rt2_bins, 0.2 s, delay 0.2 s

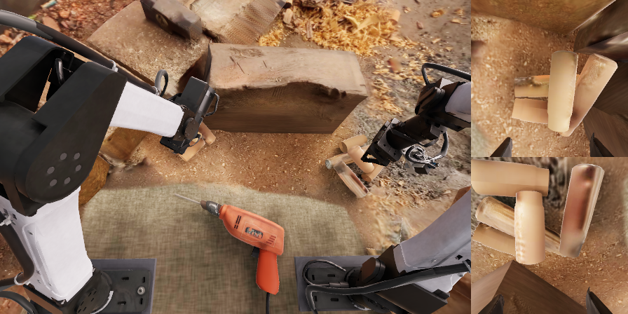R 326 -396 136, 8 16 -98, -77 64 4, 67. L 376 133 152, 41 24 -88, 84 -47 26, 63. Camera 64 -5 768, 36 -2 -93, -1 -100 2

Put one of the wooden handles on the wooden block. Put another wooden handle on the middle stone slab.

0 129 128 128 128 128 128 71 128 128 128 128 128 128 84
